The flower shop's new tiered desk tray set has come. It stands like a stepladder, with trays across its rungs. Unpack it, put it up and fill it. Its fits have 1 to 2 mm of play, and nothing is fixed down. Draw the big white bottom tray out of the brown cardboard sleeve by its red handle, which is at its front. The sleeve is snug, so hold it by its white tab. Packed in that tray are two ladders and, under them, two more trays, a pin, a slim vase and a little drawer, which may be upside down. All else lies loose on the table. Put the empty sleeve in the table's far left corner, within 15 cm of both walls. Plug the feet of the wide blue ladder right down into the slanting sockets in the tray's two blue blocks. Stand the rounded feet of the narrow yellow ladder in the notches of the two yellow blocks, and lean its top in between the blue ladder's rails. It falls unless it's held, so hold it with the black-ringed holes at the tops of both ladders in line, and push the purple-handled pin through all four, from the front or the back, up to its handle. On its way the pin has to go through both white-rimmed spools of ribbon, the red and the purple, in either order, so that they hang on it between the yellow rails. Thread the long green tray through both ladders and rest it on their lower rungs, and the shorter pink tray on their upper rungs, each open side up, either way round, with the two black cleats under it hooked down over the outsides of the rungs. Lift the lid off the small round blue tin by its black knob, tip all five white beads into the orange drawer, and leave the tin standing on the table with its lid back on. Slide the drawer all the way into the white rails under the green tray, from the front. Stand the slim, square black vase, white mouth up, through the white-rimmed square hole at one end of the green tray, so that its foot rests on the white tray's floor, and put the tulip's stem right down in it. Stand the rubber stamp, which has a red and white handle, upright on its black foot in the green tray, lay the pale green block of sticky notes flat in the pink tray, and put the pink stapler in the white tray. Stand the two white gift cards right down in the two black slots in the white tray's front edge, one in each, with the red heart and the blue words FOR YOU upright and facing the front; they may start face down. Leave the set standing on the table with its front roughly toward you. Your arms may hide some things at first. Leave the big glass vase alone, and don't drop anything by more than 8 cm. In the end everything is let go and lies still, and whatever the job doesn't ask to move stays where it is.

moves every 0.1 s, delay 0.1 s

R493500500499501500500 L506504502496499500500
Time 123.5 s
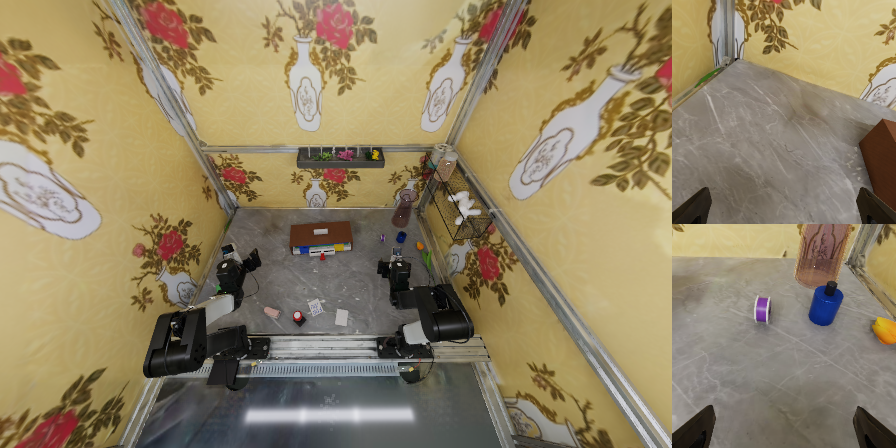C549 R565706366514543589599493488094 L398691366486531594595476522094

R487500499499502500500 L512508503493497500500
R475498501499501501500 L525507509490498501500
R469494503 L531502515490499502500
R471491506502502501500 L530499516491498502500
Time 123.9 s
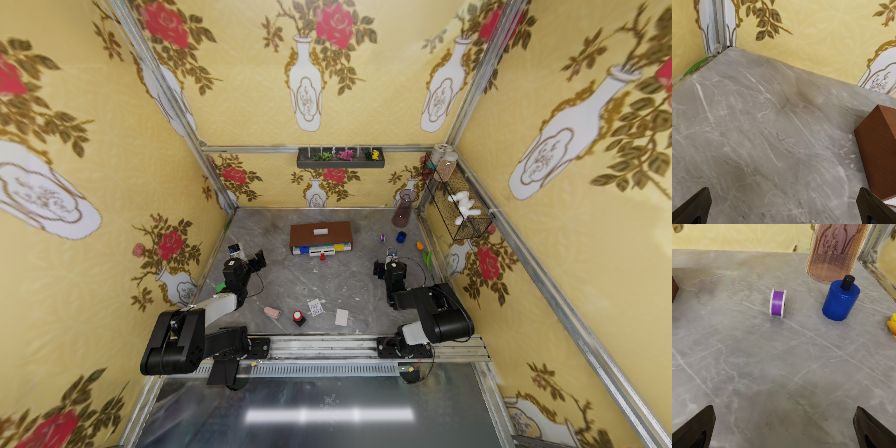C549 R556707365510545589599493492094 L407693368489538592596479520094

R471492506502503501500 L529501514491498502500
R471497505501503501500 L530503512490498502500
R466499504500502501500 L533503513489498502500
R477499504500503501500 L522501510492497501500
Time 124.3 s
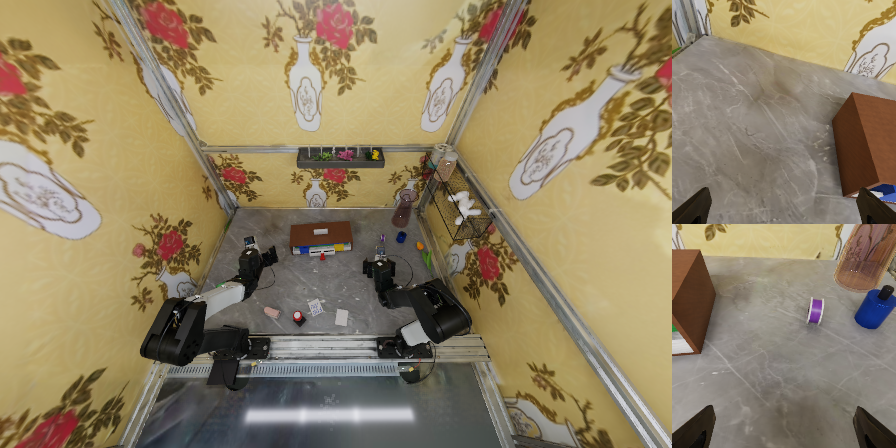C549 R542706366505544590600495497094 L421693373491546588597484518094

R477499504500503501500 L522502510492497502500
R474501504500503501500 L525503510491498502500
R465503504500502500500 L535502513490499503500
R474502503 L527500510492499502500
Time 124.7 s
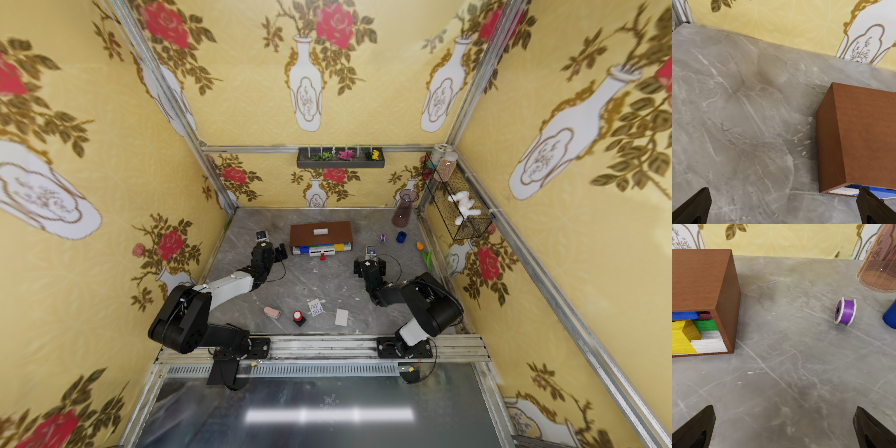C549 R532706367502545589600496499094 L430693377492553585598487517094

R477501503501503500460 L524501509492498502500
R475502503501503500460 L525504509491498503500
R467504504501502500474 L534503512490500503500
R474502503501502500494 L527502508492500503500
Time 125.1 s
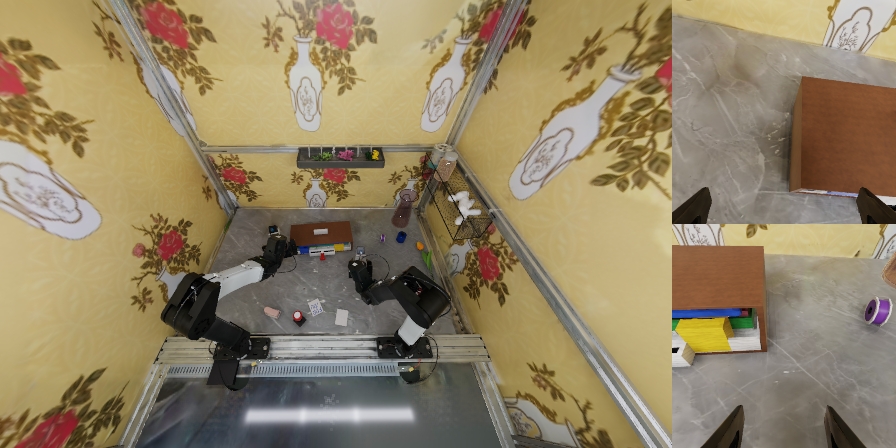C549 R522708367500545589600496502052 L441693381493559581598490516094

R475503503501502501500 L525502508491499503500
R474504503 L526503509490499504500
R465506503501502500500 L535503512489500504500
R473504501 L525504506491500503500
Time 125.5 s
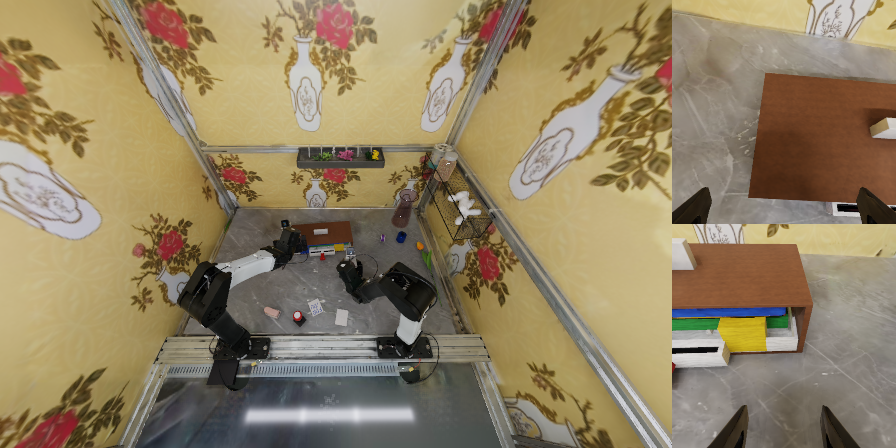C549 R511710368497545589600497505049 L452693386495565576599492514094

R476504501501502500500 L523505505491499504500
R474505502501502500500 L524505506490499505500
R466507503501501499500 L534503512490500505500
R473505501 L526503506492500504500
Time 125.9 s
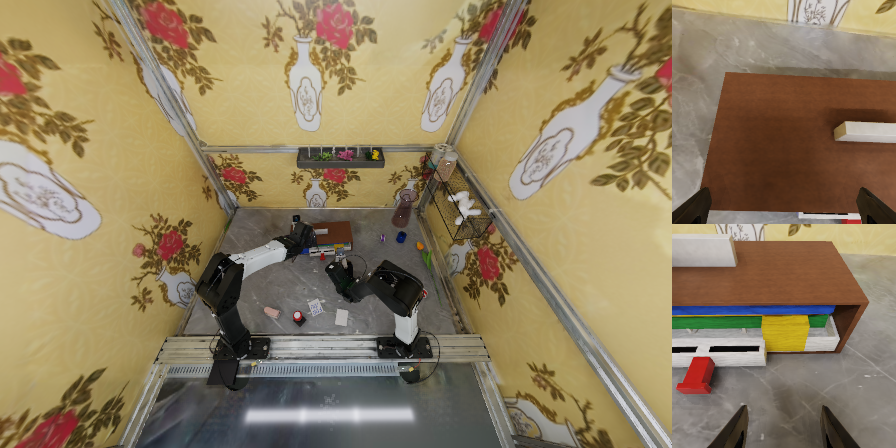C549 R500711368494544590600498507049 L462692390495570571599495512094

R477504501501502499500 L522504504492500504500
R482504501501503499500 L518505504492499504500
R480505502501502499500 L522503508493499503500
R481505500 L522504505493500503500
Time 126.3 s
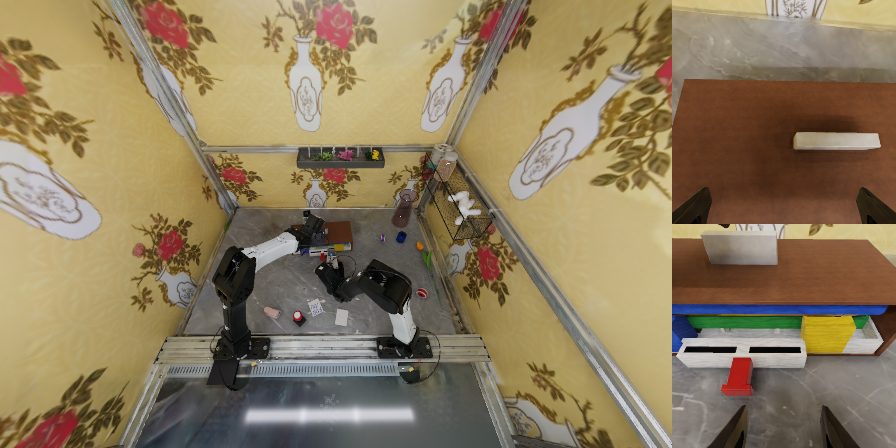C549 R491712368492544590600499509049 L471692393495573568599497511094

R486504501 L516505501494500503500
R490503502 L512505500495500503500
R493503501501502499500 L509505500495500502500
R495504501 L509504501496500502500
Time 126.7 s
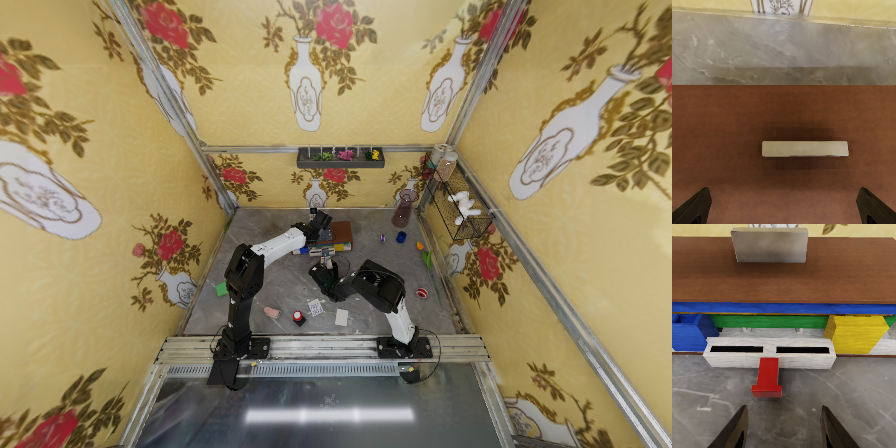C549 R486713368491544590599500510049 L475692395495576565600498510094

R495504501 L509503501497500501500
R494502501 L509504500497500501500
R493501501 L509504501497500501500
R494501501 L510504501
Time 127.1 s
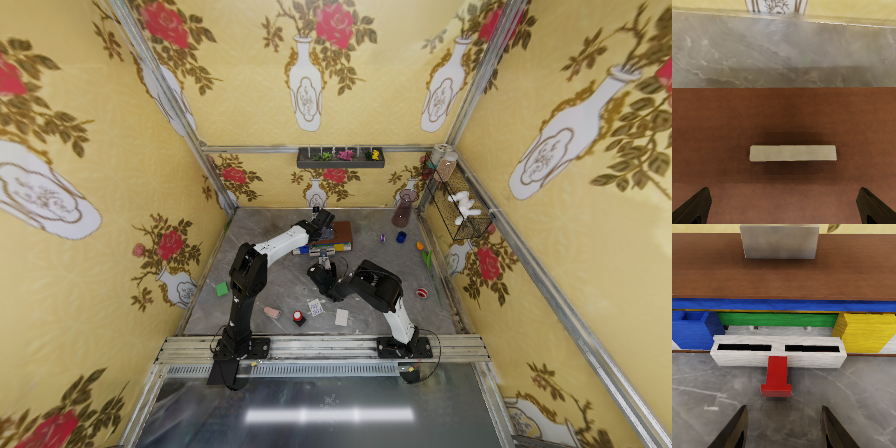C549 R484713368490543589599500511049 L478691396495576564600499509094

R497502501501503498500 L507504500
R500503501501503498500 L504505498
R502502501501503498500 L502505498
R502502501501503498500 L502504498
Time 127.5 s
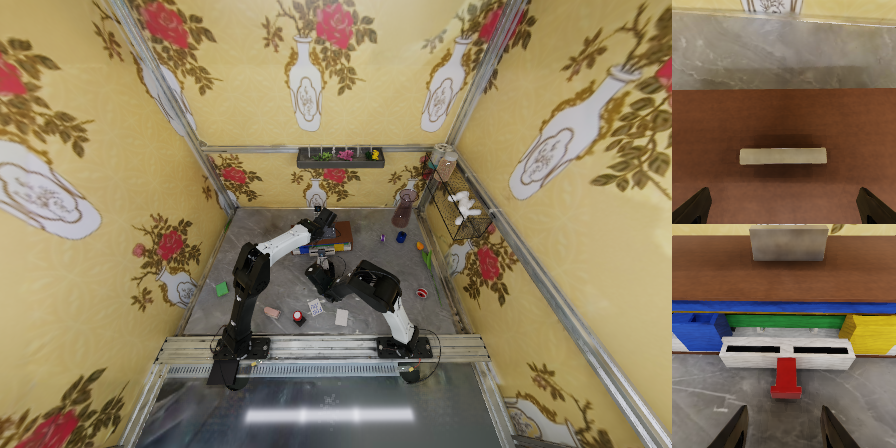C549 R483713368490543590599500511049 L479691397495577564600499509094

R502502501501503498500 L502504499
R502502501501503498500 L502504499
R501502501 L502503499
L501502498
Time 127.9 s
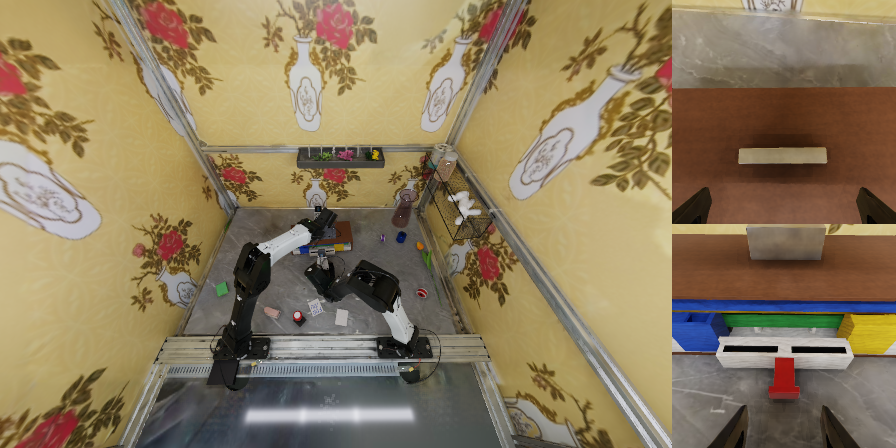C549 R483714369492543590600499509049 L479692396495577563600499509094

hold
hold
hold
hold
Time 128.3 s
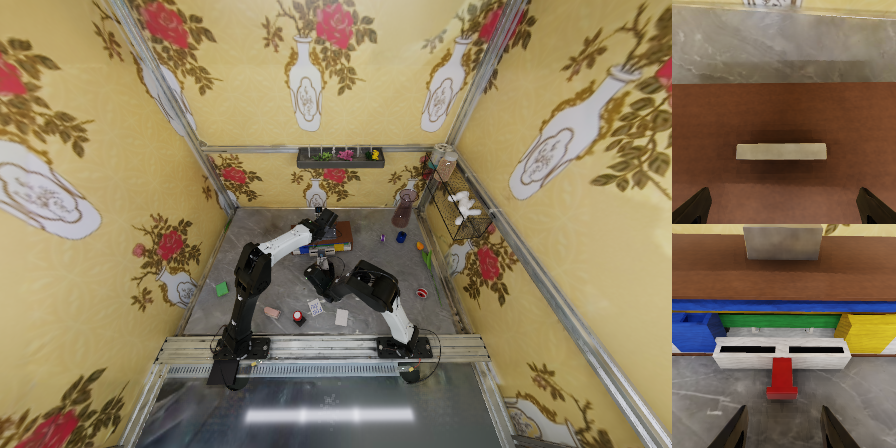C549 R483714369493543590600498508049 L480693396494578562600500509094

hold
R499503507 L499504507
R499506515500499501500 L497509513501499499500
R498508520 L496514517
R498508522 L497515516
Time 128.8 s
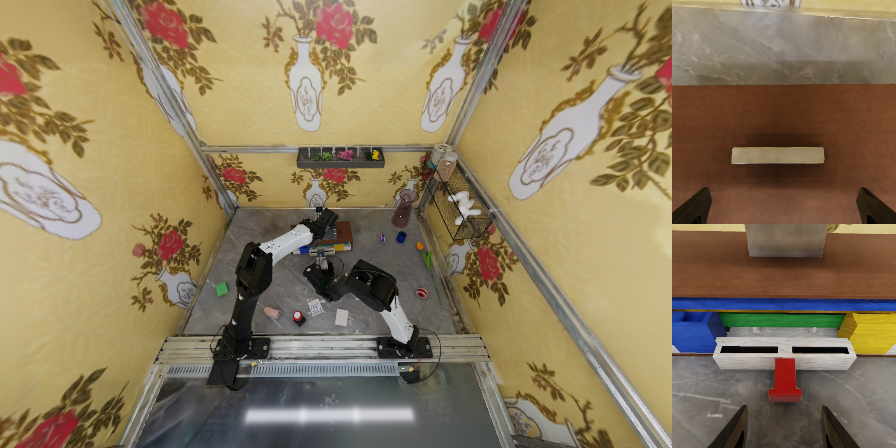C549 R483716371494543590600498508049 L480695397494578562600500510094

R497505521 L496512517
R495502517500497502500 L497508516
R494501513500497502500 L498504514
R495501512500497502500 L498504512502501500500
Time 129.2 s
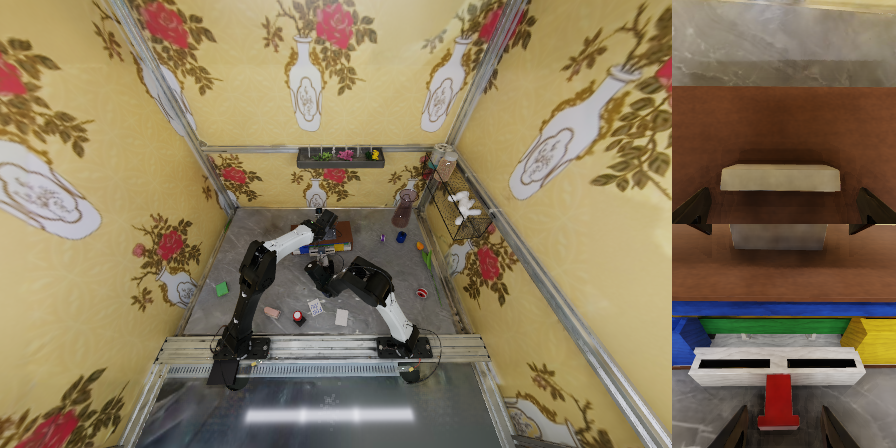C549 R483718376495543590600498507049 L479699400494578562599499511094

R496502511500497502500 L498505511
R497503512500497502500 L497505511
R497502512500497502500 L496506511
R497500510501497502500 L496503510
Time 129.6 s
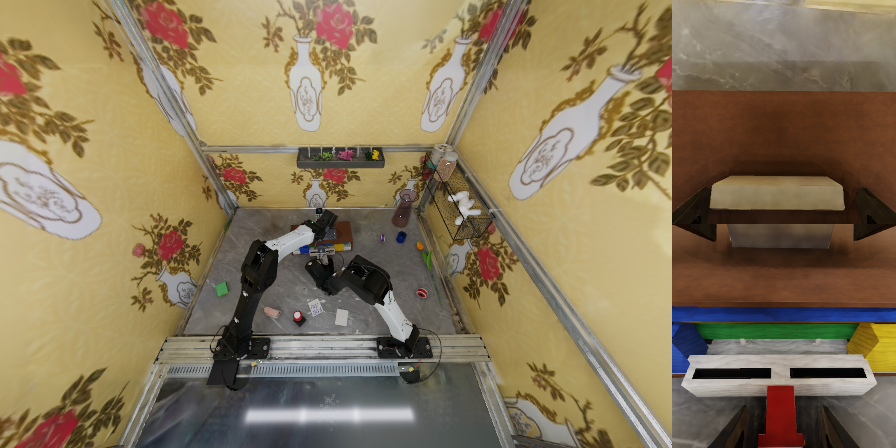C549 R482720378495544590600498507049 L479701402493578562599500511094

R497498507501497502500 L497501508
R496497505501497502500 L498499507
R497497504500498502500 L499499506
R497498504 L499499506
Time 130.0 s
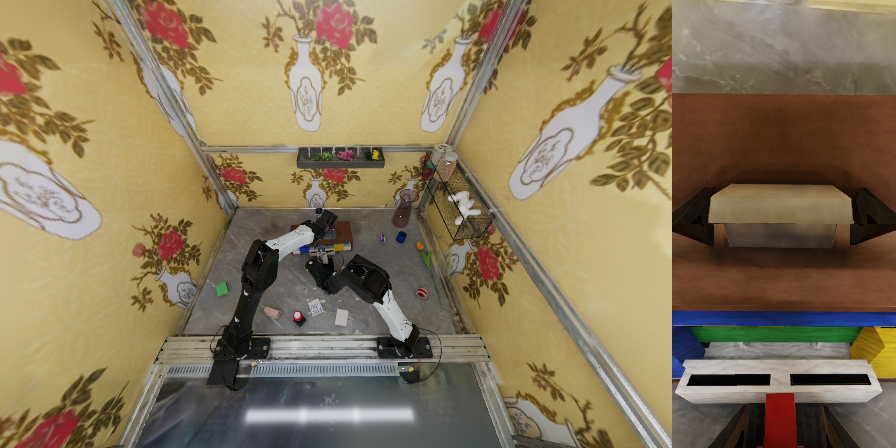C549 R482720379494543590600498507049 L479702403493578562599499511094

R497498504 L498500505
R498499503 L498500504
R499499502 L498500503
hold
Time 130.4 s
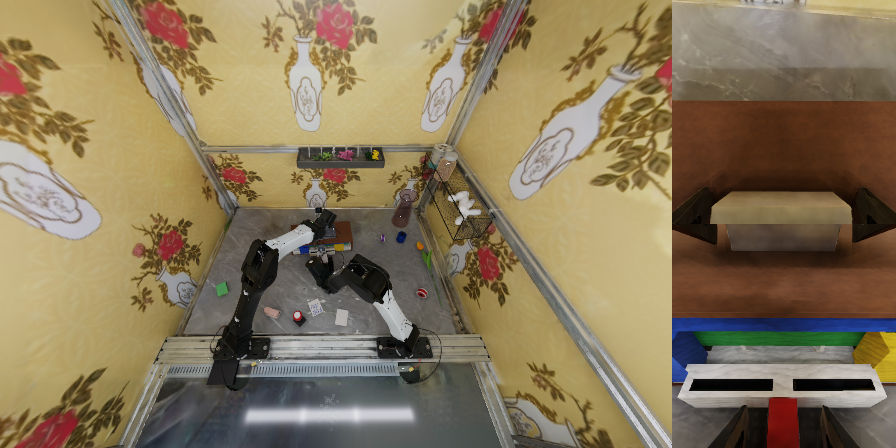C549 R482720380493544590600499508049 L478701404494577563599499510094

hold
hold
hold
hold
R500500500500500500460 L500501499499499500460
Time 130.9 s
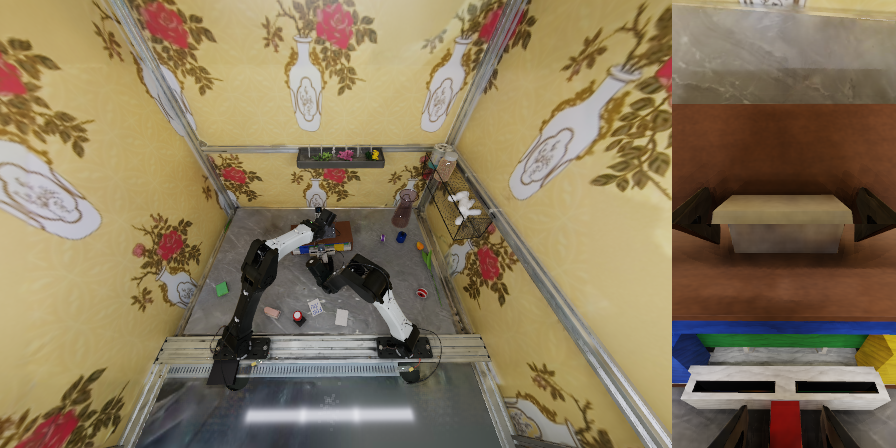C549 R481720380492543590600500509039 L478701404494577563599499510085

R500500500500500500460 L500501499499499500460
R500500500500500500471 L500501499500499500460
R500500500500500500476 L500501499500500500460
R500500500500500500476 L500501499500500500460
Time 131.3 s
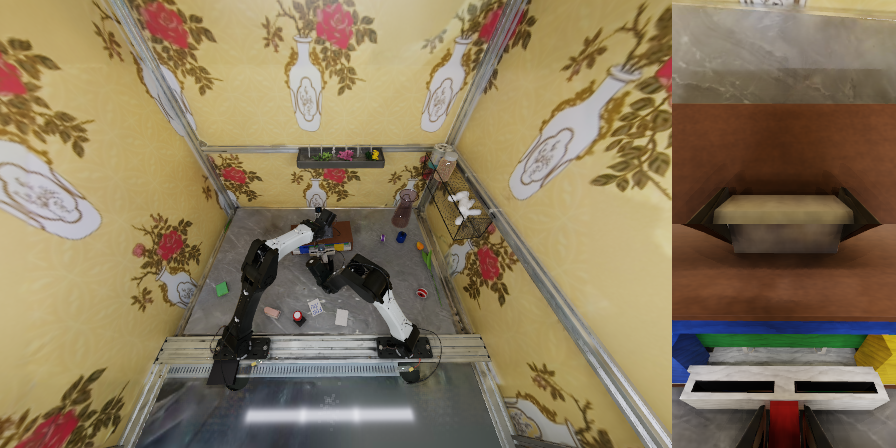C549 R482720380492543590600500509026 L478701404494577563599499510070

R500500500500500500476 L500501499500500500460
R500499492
R500499484
R502500475
R505500468501501500490
R507500455
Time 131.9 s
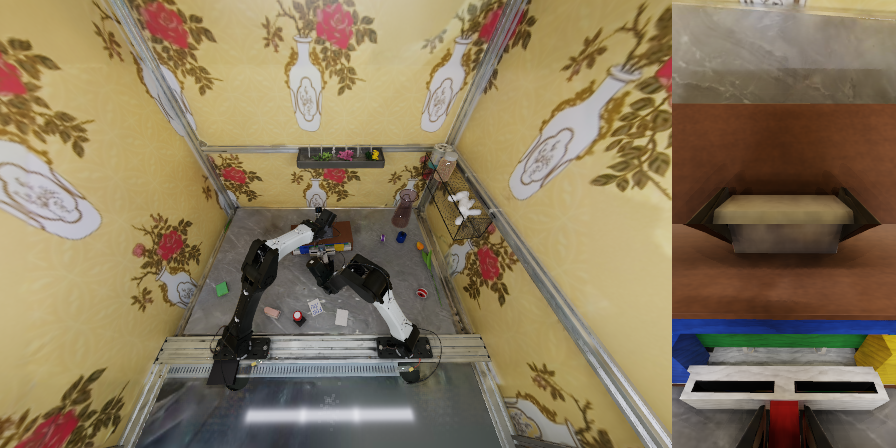C549 R482720378492542590600500509026 L479701404494577563599499510070

R507501445
R505501454499502500490
R505502453 L498501502
R506501451498502499490 L497501503
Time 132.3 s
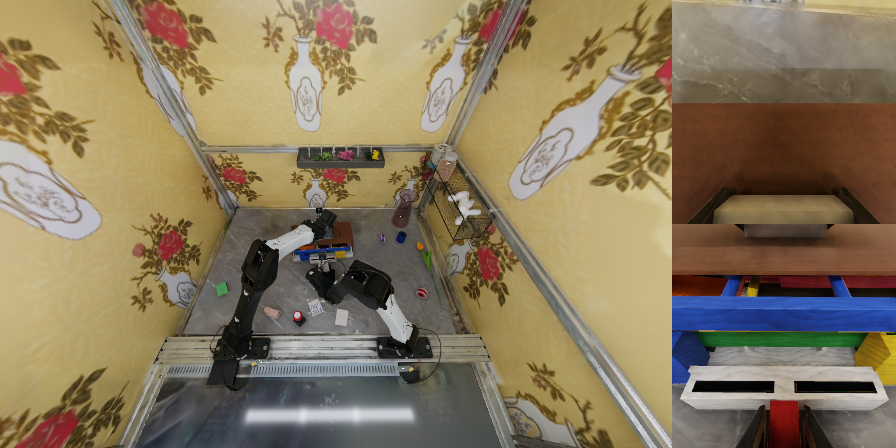C549 R483720368493541591600500508026 L479701403494578563599499510070

R507501455497501499490 L497501503
R507502451497501499490 L497501503
R508503449 L497501503
R507503456 L497501504
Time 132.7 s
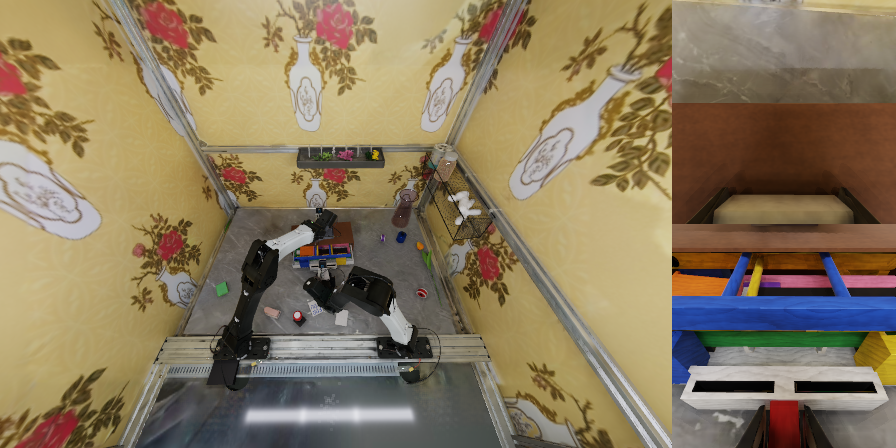C549 R484719357493541591600500507026 L479701403494578563600499510070

R508504456 L493494505500500501490
R510504458498501498490 L490487506499500502490
R511503459497503498490 L486475511500501501490
R511503461497504498490 L481464518
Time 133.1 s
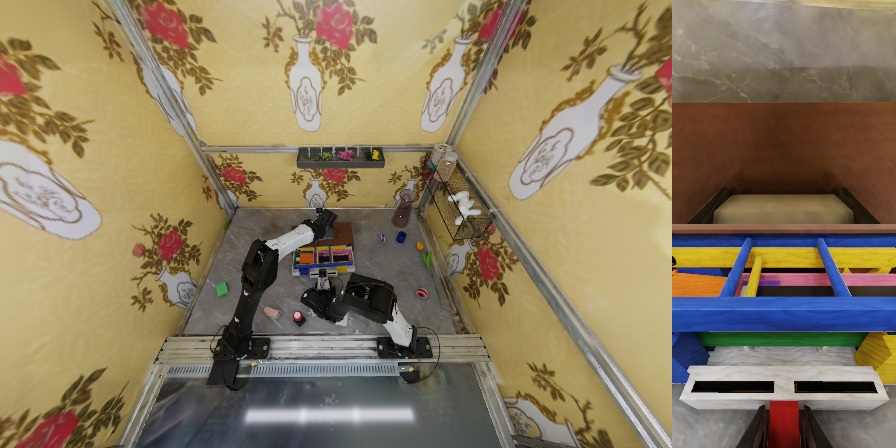C549 R485720345495541591600500506026 L480701401496581558600499508070

R510503467497505498490 L470462527505500501490
R508501473498505499490 L461460532508500500490
R509500483499505499490 L455467529507501500490
R510501487499504498490 L458471522506503500490
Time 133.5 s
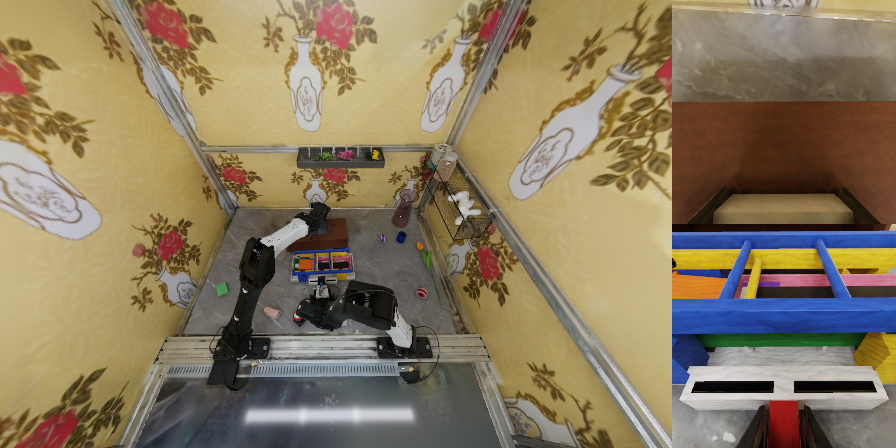C549 R484720339497542590600500503026 L468698410493581559599501511070

R509500491499503498490 L466470517506505499490
R509500493 L468467517507505498490
R509500494 L467465519508505498490
R509500494 L463466520508505498490
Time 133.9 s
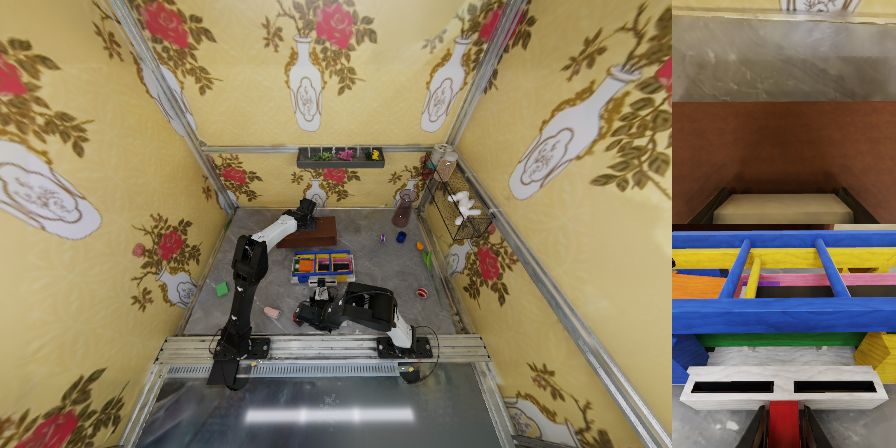C549 R484720339498543590600500502026 L455699414493582557600502509070

R508500495 L475467515508504498490
R507500497500501499524 L475467514508504498490
R506500498500501499524 L474467515508505498490
R505500500500500499520 L468467517508505498490
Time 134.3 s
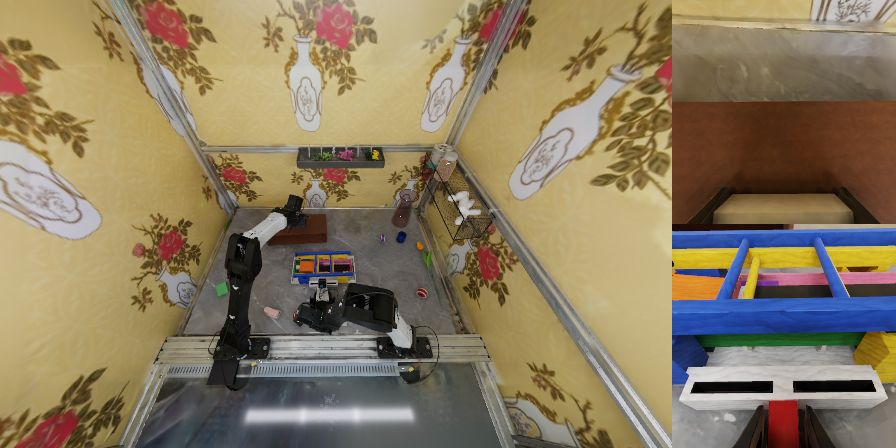C549 R487721337500544590600499500048 L445699418494582557600502508070

R500497501 L477467514509504498490
R499491498501499499500 L471467515509503498490
R500487494 L470468516509504499490
R503485490501500497500 L466468518508505499490
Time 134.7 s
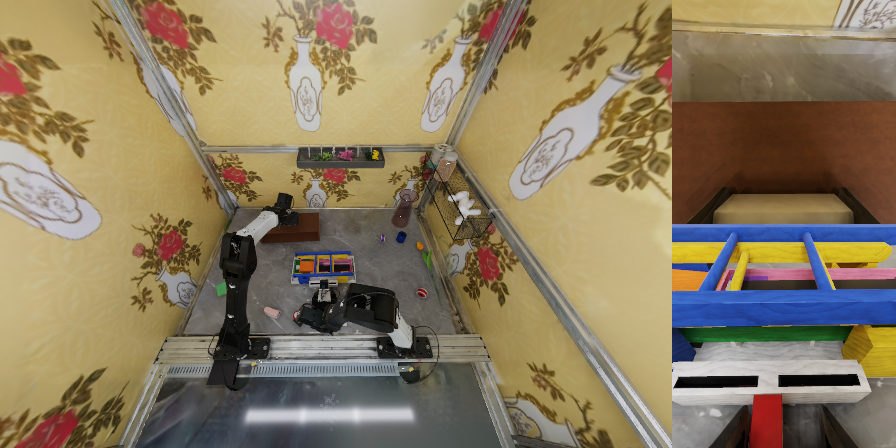C549 R487720336500544590600499501048 L434699421495582557600502507070

R503489492 L477468515508505499490
R501488493501500498500 L473468517509504499490
R496484493 L472471518508505499490
R492477491502498500500 L466473520508505499490
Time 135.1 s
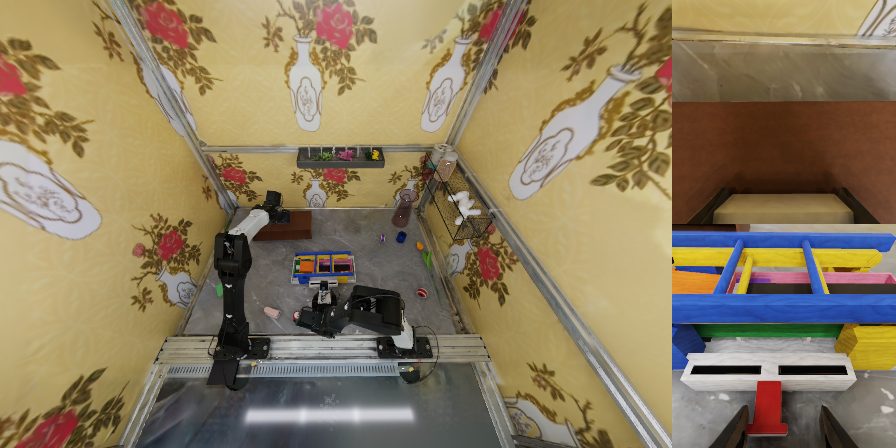C549 R488717333499545589600498502048 L423698424496582557600501506070

R493481494 L477475517507505499490
R498484498501497500500 L472483516506504500490
R501487502501495498500 L471489515504504500490
R503487503500493498500 L465490517504504500490
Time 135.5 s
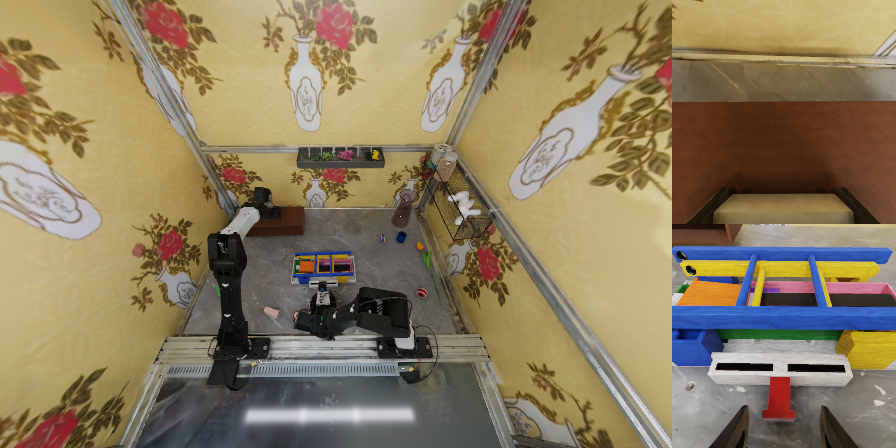C549 R487712330496545589600499505048 L412695428496580560600500505070

R500492502499493498500 L476488514504504500490
R505492504497488497500 L472485515505503500490
R513491507495483495500 L471484517506504500490
R512492508496484495500 L478484516506504500490
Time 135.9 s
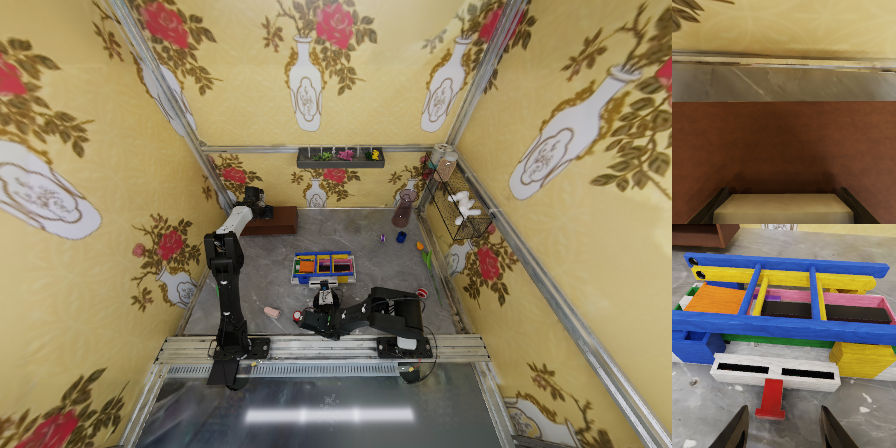C549 R492709330490547587599495514048 L401696431497580560600500505070

R509488508496480496500 L481493513505504500490
R508489507495475496500 L480501510504503500490
R518489508494471494500 L486504510504503500490
R517485508494468495500 L489504511505502500490
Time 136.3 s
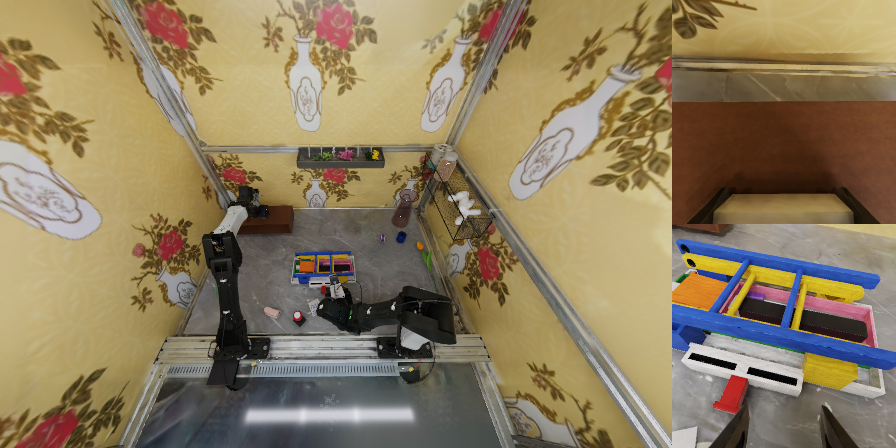C549 R502706334479553582595493529048 L395700433497581559600500505070

R512485506495465496500 L495500511506502501490
R511487503495462496500 L498501508506502501490
R514490501496460494500 L500501507505503501490
R517492499496458494500 L500500505504502501490
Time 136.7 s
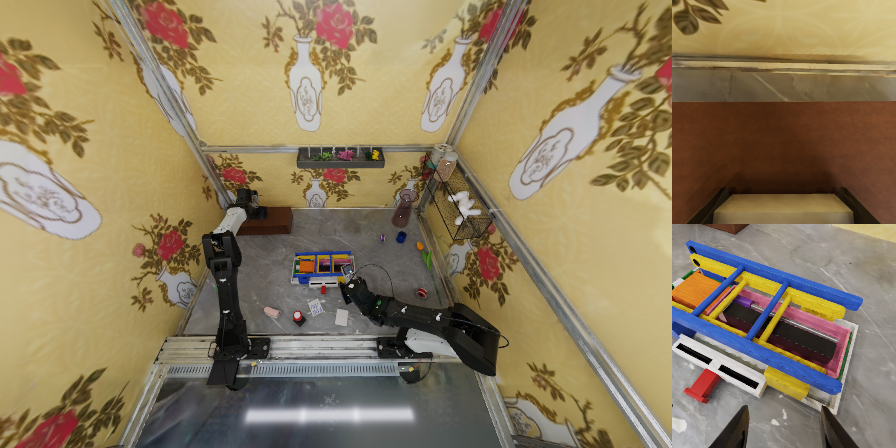C549 R512699339462557572586495550048 L393701434498579561600499504070

R519494497496458493500 L500500504503502501490
R519495496495457494500 L500500503502502501490
R504492492497462497500 L500500503
R504486495499463500500 L500500503
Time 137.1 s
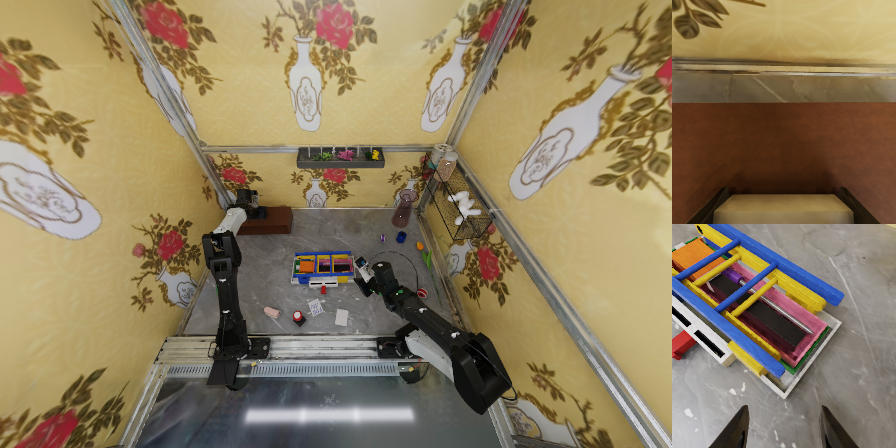C549 R526698344451566557572494569048 L393701434498578562600500504070

R508486495499462501500 L500500502
R508488498500471502500
R511485500501471503500
R509485497501469503500
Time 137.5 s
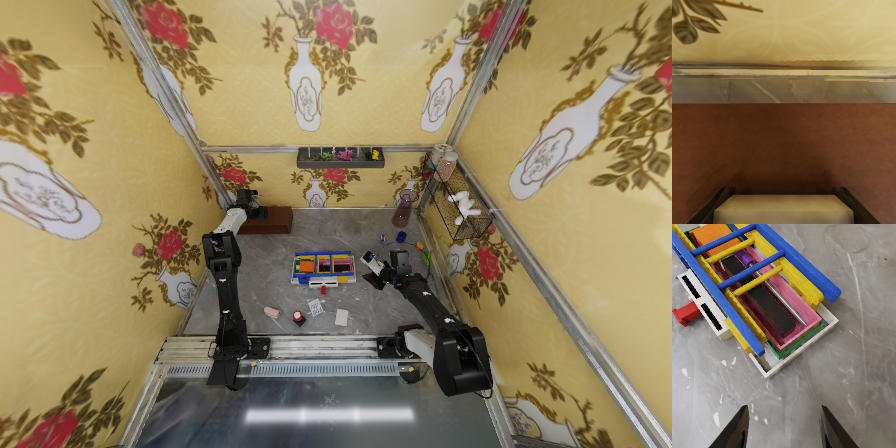C549 R531697344441569541554496584048 L393701435498577564600500503070

R512485503500475504500
R510485503502478505500
R506488499502480505500
R507489502501482506500
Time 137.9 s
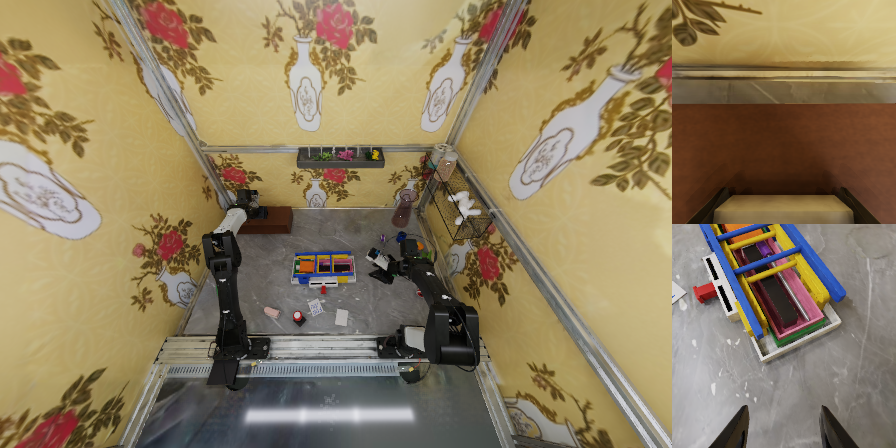C549 R538694347436571528539499592048 L393701435499577564600500502070

R507489504501485506500
R504489503502488506500
R501490502502490506500
R500490503502492506500
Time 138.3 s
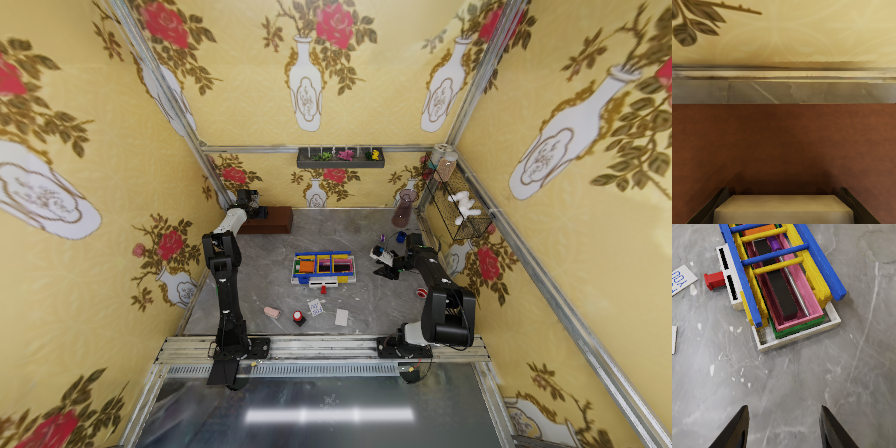C549 R541693349434572522530498596048 L393701435499577564600500502070

R501491506501493507500
R502491507501494507500
R502492507501495507500
R500492505501496507500
